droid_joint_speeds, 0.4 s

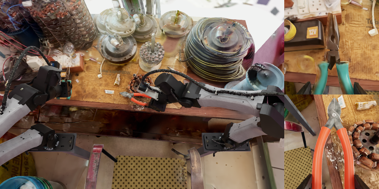R joints 62 86 53 -18 -7 -7, 165 -46 117, 18 61 -77, 95 -31 -2, 54. L joints -26 52 39 -46 -15 -22, 226 336 134, 56 0 -83, 0 -100 0, 57. Camera -149 -19 909, 40 0 -92, 0 -100 -1

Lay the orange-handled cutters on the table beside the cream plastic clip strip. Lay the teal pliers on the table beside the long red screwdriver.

[0.13, 0.45, 0.39, 0.05, 0.19, 0.19, 0.86, 0.00, 0.00, 0.01, 0.00, -0.01, 0.00, 0.82]
